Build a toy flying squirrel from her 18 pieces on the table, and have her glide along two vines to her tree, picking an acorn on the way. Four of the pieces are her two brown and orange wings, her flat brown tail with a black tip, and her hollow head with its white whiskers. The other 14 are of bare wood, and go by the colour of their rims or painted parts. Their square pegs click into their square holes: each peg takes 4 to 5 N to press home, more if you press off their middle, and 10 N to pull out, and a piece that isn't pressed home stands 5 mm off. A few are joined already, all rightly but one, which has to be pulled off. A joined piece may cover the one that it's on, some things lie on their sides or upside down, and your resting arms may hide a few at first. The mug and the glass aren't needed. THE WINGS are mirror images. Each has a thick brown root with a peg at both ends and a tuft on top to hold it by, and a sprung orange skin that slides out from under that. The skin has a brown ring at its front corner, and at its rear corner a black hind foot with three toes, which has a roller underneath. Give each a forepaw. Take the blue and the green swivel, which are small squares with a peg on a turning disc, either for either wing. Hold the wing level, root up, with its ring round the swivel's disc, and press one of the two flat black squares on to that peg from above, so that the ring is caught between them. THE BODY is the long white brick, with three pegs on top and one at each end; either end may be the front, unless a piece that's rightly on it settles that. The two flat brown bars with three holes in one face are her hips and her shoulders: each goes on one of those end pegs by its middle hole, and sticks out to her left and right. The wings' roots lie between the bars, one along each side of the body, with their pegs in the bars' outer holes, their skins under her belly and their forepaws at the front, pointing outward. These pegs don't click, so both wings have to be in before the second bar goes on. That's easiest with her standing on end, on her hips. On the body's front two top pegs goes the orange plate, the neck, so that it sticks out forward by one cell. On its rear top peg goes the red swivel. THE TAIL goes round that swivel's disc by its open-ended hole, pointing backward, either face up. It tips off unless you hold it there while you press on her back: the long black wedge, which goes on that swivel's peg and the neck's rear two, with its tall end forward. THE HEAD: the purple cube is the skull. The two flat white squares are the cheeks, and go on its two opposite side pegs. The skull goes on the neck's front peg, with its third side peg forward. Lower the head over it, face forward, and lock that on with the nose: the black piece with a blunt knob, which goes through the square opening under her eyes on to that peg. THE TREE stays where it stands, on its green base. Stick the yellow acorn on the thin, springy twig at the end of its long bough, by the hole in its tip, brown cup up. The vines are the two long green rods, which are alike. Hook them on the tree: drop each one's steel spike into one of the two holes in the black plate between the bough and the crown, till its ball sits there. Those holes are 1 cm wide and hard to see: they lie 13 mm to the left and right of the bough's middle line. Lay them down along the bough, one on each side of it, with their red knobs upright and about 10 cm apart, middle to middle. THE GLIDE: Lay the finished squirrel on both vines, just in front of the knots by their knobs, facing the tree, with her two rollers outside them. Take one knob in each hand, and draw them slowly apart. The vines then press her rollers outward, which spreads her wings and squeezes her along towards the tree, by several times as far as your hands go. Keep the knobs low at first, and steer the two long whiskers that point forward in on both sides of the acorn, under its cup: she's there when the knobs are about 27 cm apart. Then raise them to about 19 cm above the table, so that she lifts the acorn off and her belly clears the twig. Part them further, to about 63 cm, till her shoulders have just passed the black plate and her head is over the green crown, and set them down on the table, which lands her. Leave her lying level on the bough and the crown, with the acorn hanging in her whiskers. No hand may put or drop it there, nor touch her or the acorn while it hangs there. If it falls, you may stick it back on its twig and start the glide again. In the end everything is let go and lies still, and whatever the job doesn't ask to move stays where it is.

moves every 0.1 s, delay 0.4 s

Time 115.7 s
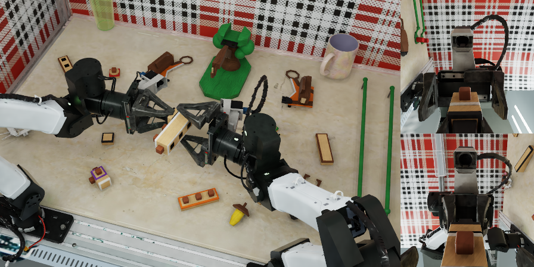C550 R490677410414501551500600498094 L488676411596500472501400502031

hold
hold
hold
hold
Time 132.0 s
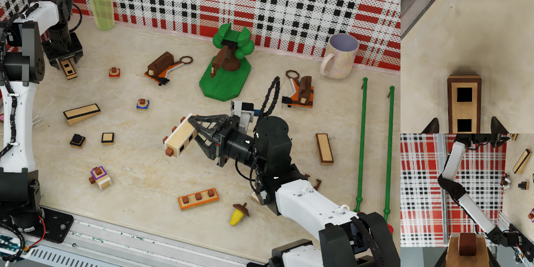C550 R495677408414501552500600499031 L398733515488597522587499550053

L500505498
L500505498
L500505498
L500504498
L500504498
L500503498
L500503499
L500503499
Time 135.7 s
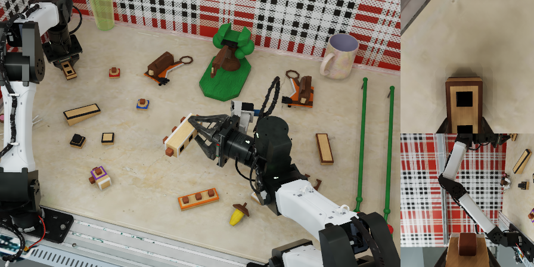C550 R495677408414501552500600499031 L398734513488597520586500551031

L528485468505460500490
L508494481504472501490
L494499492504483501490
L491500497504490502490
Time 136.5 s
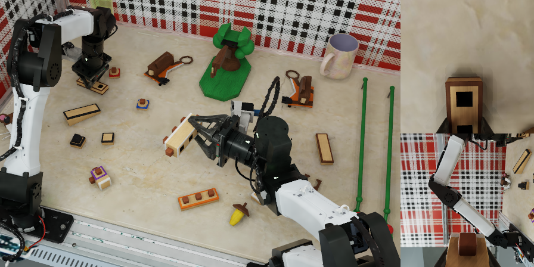C550 R495677408414501552500600499031 L420734496479597509546501589031

L494499497
L494499497
L494498497
L494498497
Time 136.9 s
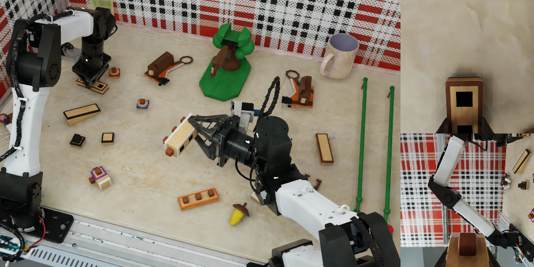C550 R495677408414501552500600499031 L419735496479597511544499590031

L494498497
L494498497
L494498497
R504512510488501499490 L494499496499498501540
R507524521475503497490 L494498496499498501540
R511539533458504495490 L496491496499498501540
R514547541447506494490 L500483496500498501524
R516554541440506494490 L508471491501505499519
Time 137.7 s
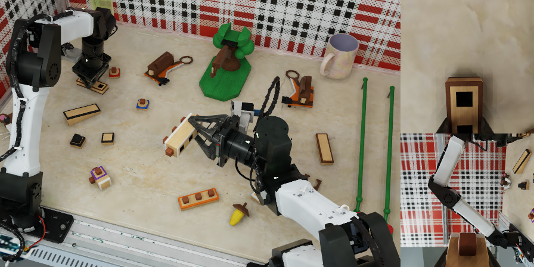C550 R495677408414501552500600498031 L419735496479597511544499590033

R516560536435506494490 L516460487503512497509
R517563530433506494490 L528454477507528493500
R517563525432506495490 L540453469509542488500
R517563520431506495490 L550458466511553485500
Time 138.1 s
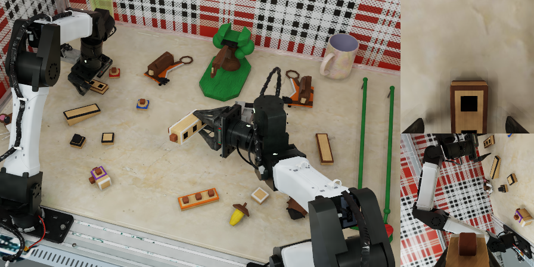C550 R498686420419524553504593464031 L418735495478597510543500590087

R517563516431506496490 L555462472513558482500
R508547502443505498490 L556466474514560481500
R498530489454505499490 L557466474514562481500
R491509476468503501490 L558464473517562482500
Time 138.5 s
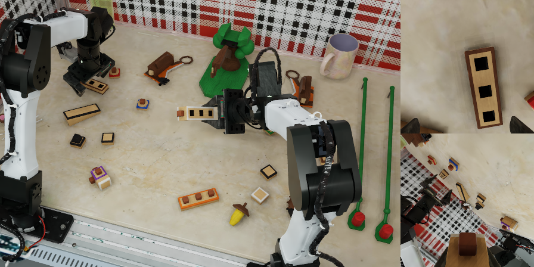C550 R503703438426557536505557418031 L423727486486598516562496578091

R488496479478503502490 L559463471520562482500
R490497481484501502490 L558463469524561482500
R493500484487501502490 L558462468527560482500
R497501487489501502490 L557461469531559482500
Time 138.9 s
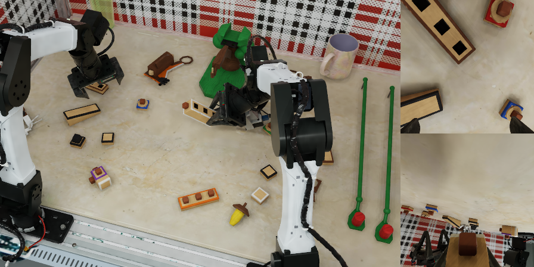C550 R506717447431572510502515401031 L436720475513596525591479535091

R498501489490502502490 L557459470535558481500
R498501489490501502490 L556458469538557480500
R498501489490501502490 L555456469539556479500
R498501489491501502490 L555455468540555478500
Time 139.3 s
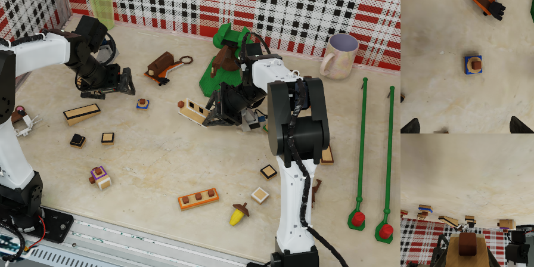C550 R503716444431572505501508400031 L449714464540588525591465478091

R498502489491501502490 L554453467541555477500
R498502489491501502490 L552457468538551478500
R498502489491501502490 L550460469535547479500
R498502489491501502490 L545469477527535483500
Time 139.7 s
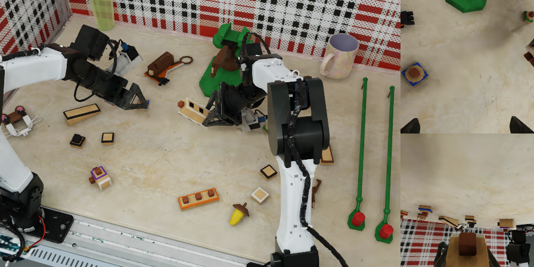C550 R503716444431572505501507400031 L462709453563575520562467428091

R498502489491501502490 L541481484519525486500
R498502489491500502490 L532487492513515489500
R498502489491500502490 L526486497509510491500
R498502490492500502490 L518483498507507491500
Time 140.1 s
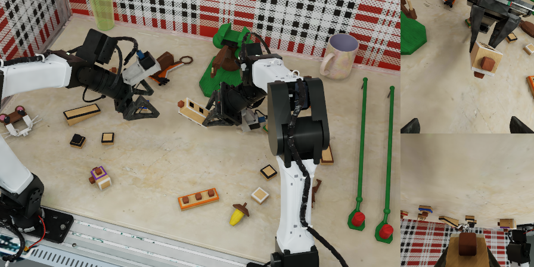C550 R503716444431572505501507400031 L475702445579560507519487403091

R498501492493500502490 L513483498506506492500
R498501492493500502490 L511482498505505493500
R498501492493500502490 L510483497505505493500
R498501493494500502490 L510484497504505494500
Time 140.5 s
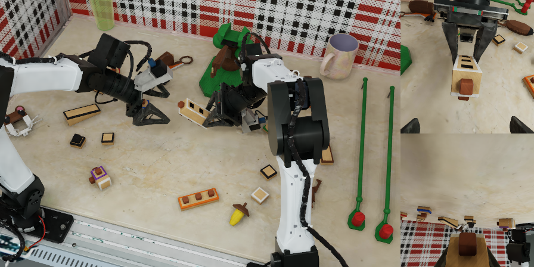C550 R503716444431573504500505400031 L482703442582557502506494400091

R498502493494500502490 L510484496504505494500
R498502493494500502490 L509484496504505494500
R498501493494500502490 L509484496504505494500
R498501493494500502490 L509484497504505494500
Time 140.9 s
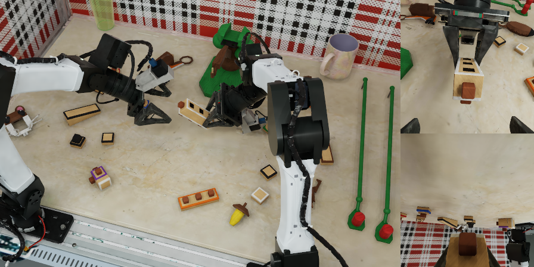C550 R503716443431573503500505400031 L483703443583556503506496400091

R498501493494500502490 L509484497504505494500
R498501493494500502490 L509484497504505494500
R498502493494500502490 L509484497504505494500
R498501494494500502490 L509484497504505494500
R498501496496500502490 L508485497504505494500
R498501497497500502490 L507486498503504495500
R498501497497500502490 L505488499502503496500
R499501497497500502490 L503490500502502497500
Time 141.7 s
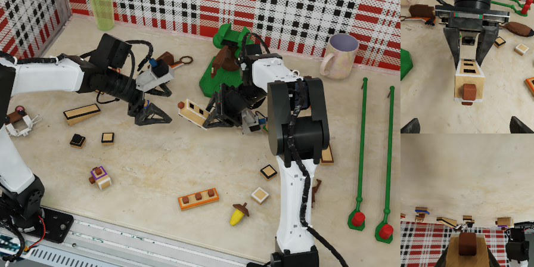C550 R503716443431573502500503400031 L483703443583555502505496400091

R499501497497501502490 L503490501502501497500
R499501497497501501490 L503491501502501498500
R499502497497500501490 L503491501502501498500
R499502497 L503491501
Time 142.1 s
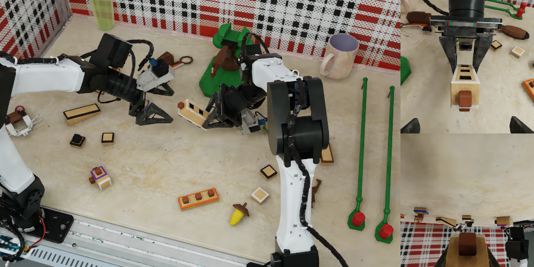C550 R503716442431572501501502400031 L484702442585553500502497400091

R499502497 L503491501
R499502497 L503491501
R499502497 L502492501
R499501498 L502492501
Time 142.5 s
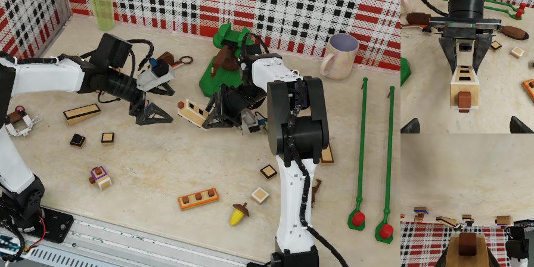C550 R503716442431572501500501400031 L484701442585553500502498400091

L502493500
L501494500
L501494500
L501494500
L501494500
L504496500
